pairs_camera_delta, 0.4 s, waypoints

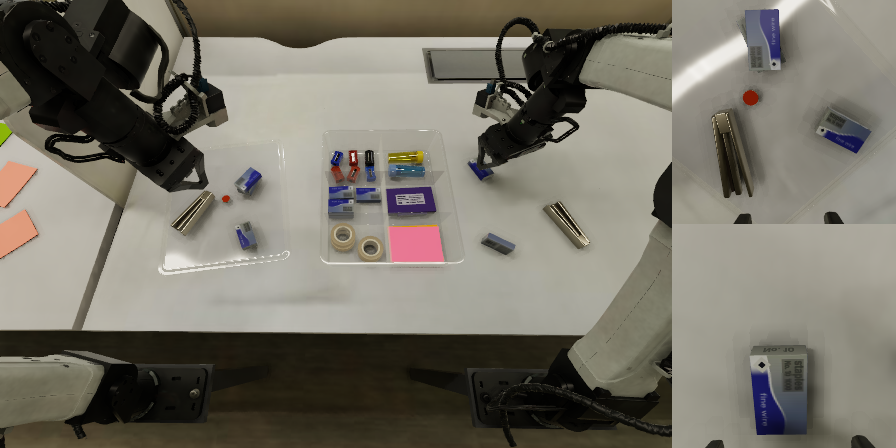R 326 -133 608, -5 35 93, 91 -36 18, 58. L -222 -74 457, 13 27 95, 79 55 -27, 33. Camera 548, -1 -42 -91

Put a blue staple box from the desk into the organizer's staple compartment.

R: position x=-6 y=-2 z=+30 rotation rx=+1.6 ry=-0.1 rz=-0.6 | L: position x=+1 y=+0 z=-1 rotation rx=-0.2 ry=-0.1 rz=-0.1 grip=-1
